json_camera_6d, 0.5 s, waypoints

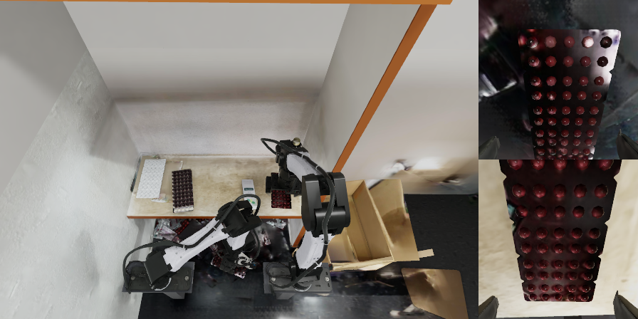R 166 133 1002, 0 58 82, 100 5 -3, 92. L -33 468 1210, -3 57 82, -37 76 -54, 92. Camera 1310, 1 -57 -82
{"right": {"position": [0.166, 0.133, 1.002], "rotation": [0.061, -0.816, 0.574, 0.998, 0.051, -0.034], "gripper": 0.092}, "left": {"position": [-0.033, 0.468, 1.210], "rotation": [0.929, 0.317, -0.190, -0.368, 0.759, -0.536], "gripper": 0.092}}

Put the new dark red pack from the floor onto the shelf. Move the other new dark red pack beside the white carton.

{"right": {"position": [0.167, 0.151, 1.025], "rotation": [0.061, -0.812, 0.581, 0.998, 0.050, -0.035], "gripper": 0.092}, "left": {"position": [-0.037, 0.491, 1.232], "rotation": [0.929, 0.319, -0.190, -0.370, 0.756, -0.541], "gripper": 0.092}}
